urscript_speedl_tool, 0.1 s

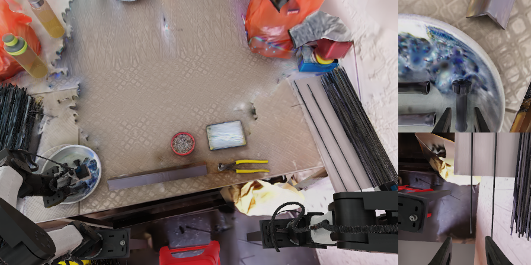R 487 756 58, -9 95 31, 96 1 26, 39. L -392 823 156, 28 95 11, 41 -1 -91, 26. Camera 851, 0 92 39, 100 0 0

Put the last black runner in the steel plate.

speedl(in_tool([0.000, 0.000, 0.000, 0.00, 0.00, 0.00]), a=5) # right
rq_move(147) # right
speedl(in_tool([0.069, 0.044, -0.160, -0.16, 0.05, -0.01]), a=5) # left
rq_move(183) # left
